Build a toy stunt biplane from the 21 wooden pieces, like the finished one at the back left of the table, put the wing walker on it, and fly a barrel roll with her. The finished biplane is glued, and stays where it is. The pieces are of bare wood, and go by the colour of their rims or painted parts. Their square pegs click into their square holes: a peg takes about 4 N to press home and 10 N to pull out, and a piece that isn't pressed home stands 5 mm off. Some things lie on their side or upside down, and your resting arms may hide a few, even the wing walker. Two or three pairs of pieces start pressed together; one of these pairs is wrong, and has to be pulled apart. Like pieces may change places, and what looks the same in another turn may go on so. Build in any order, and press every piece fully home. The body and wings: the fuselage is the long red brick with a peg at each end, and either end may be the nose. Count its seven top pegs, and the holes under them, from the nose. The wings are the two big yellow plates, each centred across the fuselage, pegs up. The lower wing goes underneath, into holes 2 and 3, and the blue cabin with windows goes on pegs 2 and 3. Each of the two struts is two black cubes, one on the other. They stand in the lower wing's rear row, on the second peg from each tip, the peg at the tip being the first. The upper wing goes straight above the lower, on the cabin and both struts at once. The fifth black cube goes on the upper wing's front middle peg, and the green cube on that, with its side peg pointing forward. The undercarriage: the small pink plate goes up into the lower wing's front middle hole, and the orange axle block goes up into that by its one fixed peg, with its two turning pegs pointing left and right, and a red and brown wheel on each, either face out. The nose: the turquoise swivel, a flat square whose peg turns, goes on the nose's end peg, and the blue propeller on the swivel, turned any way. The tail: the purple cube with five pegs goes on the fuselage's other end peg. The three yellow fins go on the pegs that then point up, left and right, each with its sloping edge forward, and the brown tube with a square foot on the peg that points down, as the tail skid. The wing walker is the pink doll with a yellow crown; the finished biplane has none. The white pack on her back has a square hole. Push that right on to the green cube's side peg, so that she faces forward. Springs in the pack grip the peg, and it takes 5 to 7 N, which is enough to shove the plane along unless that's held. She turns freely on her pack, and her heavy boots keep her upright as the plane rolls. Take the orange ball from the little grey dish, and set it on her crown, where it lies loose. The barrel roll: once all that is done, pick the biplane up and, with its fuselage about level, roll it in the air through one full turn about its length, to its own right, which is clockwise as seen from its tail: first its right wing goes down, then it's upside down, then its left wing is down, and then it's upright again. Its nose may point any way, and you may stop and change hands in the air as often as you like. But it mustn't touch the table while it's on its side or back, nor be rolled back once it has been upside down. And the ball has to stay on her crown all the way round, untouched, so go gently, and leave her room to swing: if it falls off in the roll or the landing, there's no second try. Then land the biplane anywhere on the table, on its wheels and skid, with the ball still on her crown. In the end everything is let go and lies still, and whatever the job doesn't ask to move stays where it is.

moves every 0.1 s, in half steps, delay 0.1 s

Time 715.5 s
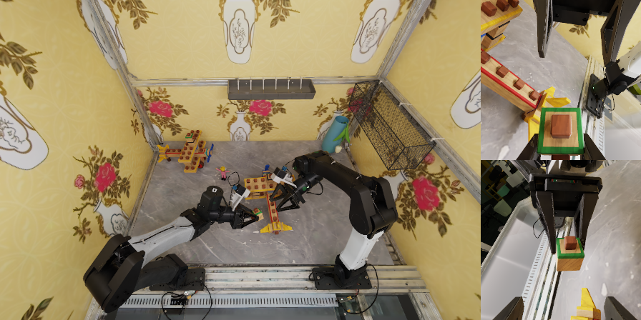C550 R528670341418538457479550584063 L512677334594533507526441423031

R482508486487502500500 L504482492516508488490
R486506488487504500500 L505476493516508488490
R491500492490504500500 L506470495517508486490
R495496494490504500500 L506466495517508486490
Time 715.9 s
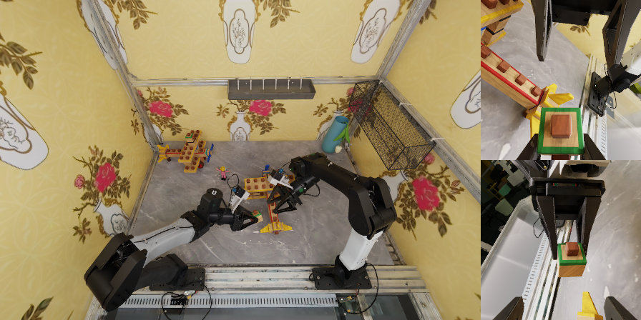C550 R526671340419538455479552583063 L511679333594533507526442423031

R498494494491504502500 L506464495514508486490
R498494491491504502500 L506464495514508486490
R498492491491502502500 L506466495513508487490
R498492491493502501500 L505470496513506490490
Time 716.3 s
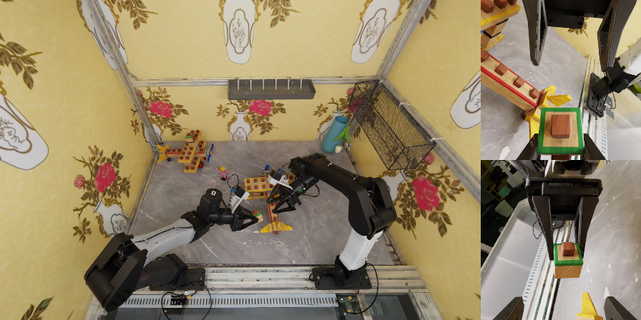C550 R525672340419538456480553582063 L512678333595531506524443422031

R498492494 L503478498509504493490
R501494494 L502484499506502495490
R502496496 L500488500
L500494500
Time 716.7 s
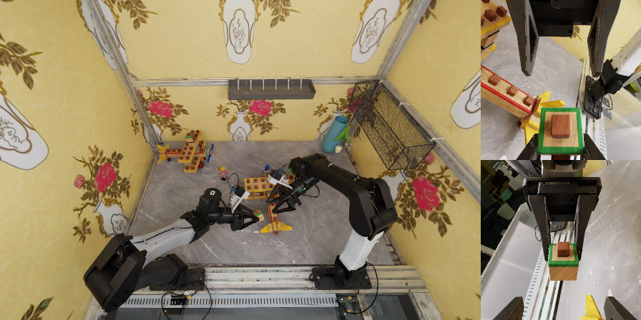C550 R525671339418536456480554582063 L512675332596527505519445419031

hold
hold
hold
hold
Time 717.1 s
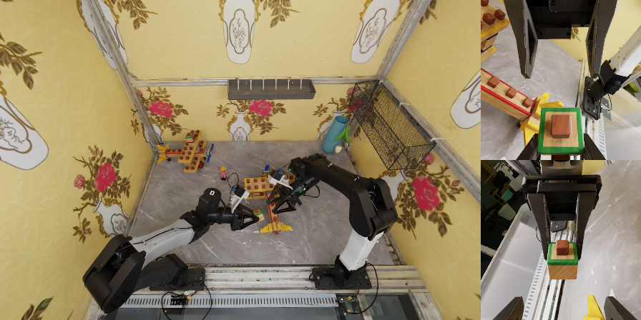C550 R525671339418536455480555581063 L512675332596526505519446418031

hold
hold
R491506495
R480512488503500500500
R466516483
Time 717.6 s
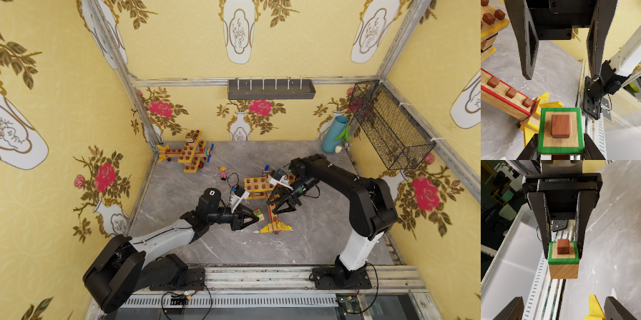C550 R525672337419536455481557580063 L512675332596526505519446418031

R460512488507500502500
R467506500508502504500
R469506506507504505500
R471508508507504505500
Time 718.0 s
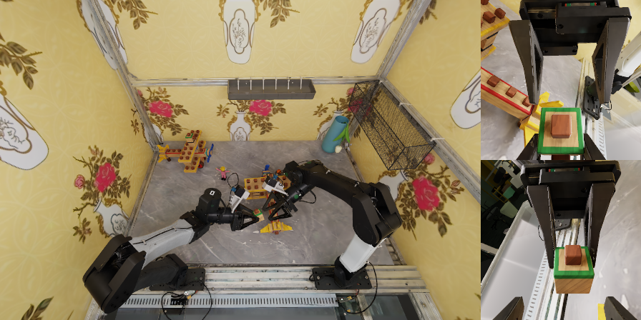C550 R521674333419537454480557580063 L512675332596527505519445419031

R470506504505502503500
R474502505507502505500
R475500507507502505500
R478502505507502505500
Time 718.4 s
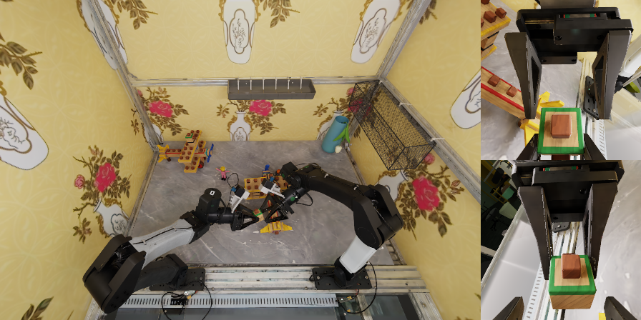C550 R518675332419537454481557580063 L512675332596527505520445419031

R481500508507502505500
R487496513507502505500
R492490519508502507500
R494490518508502507486
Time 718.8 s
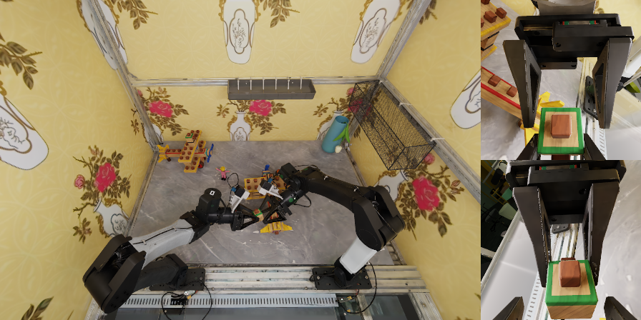C550 R516676332419537454481557580063 L512675332596527505520445419031

R495490517508502507486
R492492516508500507460
R493492513508500507460
R493492513508500507466
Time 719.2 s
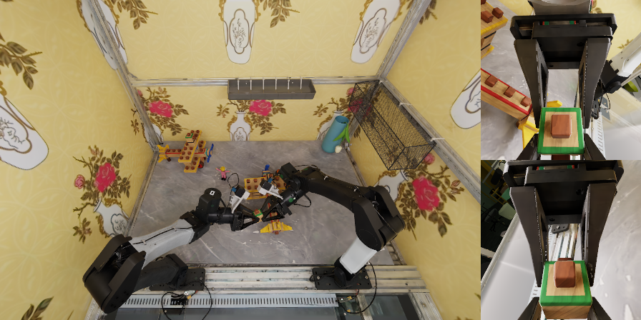C550 R516676332419537455481557580033 L513675332596526504518445418031

R493492513508500507470 L499504506
R493492513507500505470 L498504504
R493492511507500505470 L498502504
R493492511507500505490 L498502504
R495492509505500503490 L498504501
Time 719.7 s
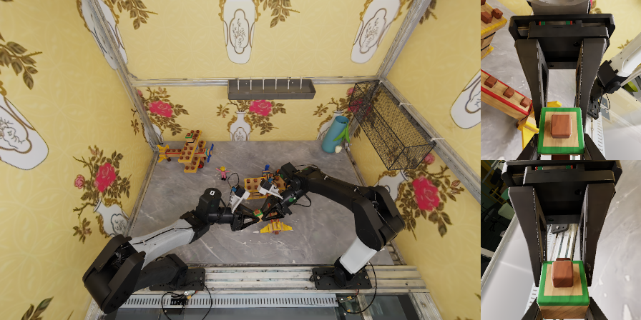C550 R516676332419537455481557580030 L513675332596526504519445418031

R495492509504500505490
R495494507 L499504498
R495496504 L499506498
R497496502 L499508498
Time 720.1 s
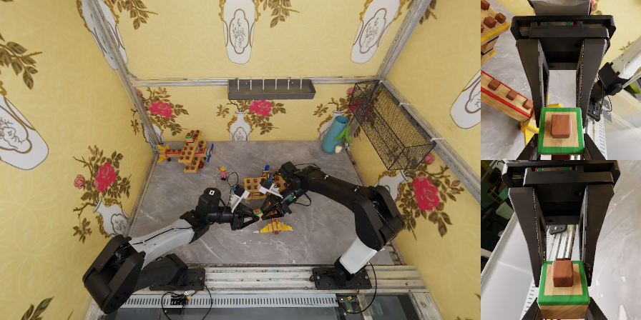C550 R516675333419537456481555581030 L512674333596526506520446418031

R497496502 L499508498
R497496502 L499508498
R497496502 L500508497
R497498502 L500508497
R497498500 L500506497
R497496500 L500506497
R498496501 L500506497
L500506497
L499506496
R497496500 L499506496
R497496500 L499504496
R497496500 L500504497498500501517
L500500500500500500517
L500500500500500500516
R509516493497500490490 L498494501
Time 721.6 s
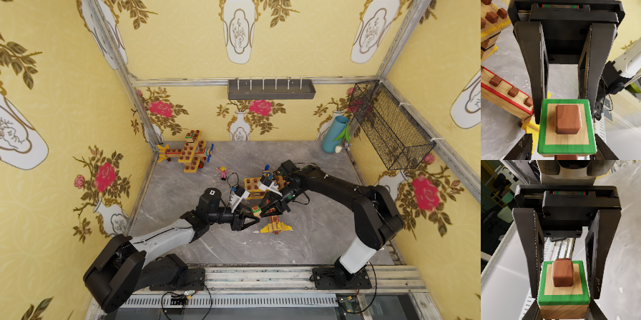C550 R514672335416532456477552582030 L512676333596528506521445419046

R516528488496502482490 L481484502505500496500
R516528488495502481490 L464482503506498498500
R514528489496502482490 L441478496508498497507
R513524490498500484490 L426476490508500497507
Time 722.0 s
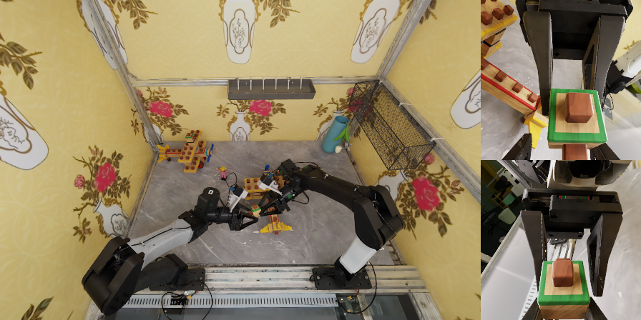C550 R514672335416532456477552582030 L510675333596528507523445420049

R509518493499500488490 L420504486510496500500
R505510496501500494490 L422528488511492501500
R502506499 L430544486512490503500
R502502499 L451536518515484506500
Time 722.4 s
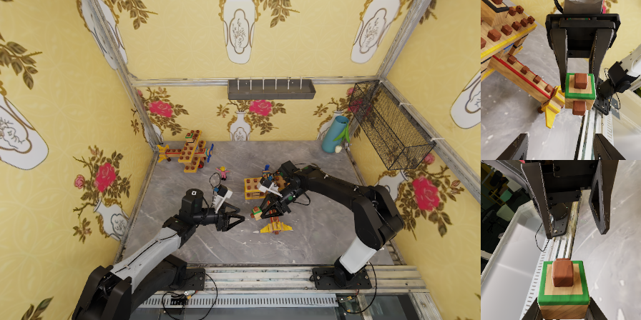C550 R516675334418536456481555581030 L497676334595528517530448420054

L470520549522480508500
R498496501 L484510561523482510500
R498496501 L485508578526476510500
R498496501 L485502591531472511500
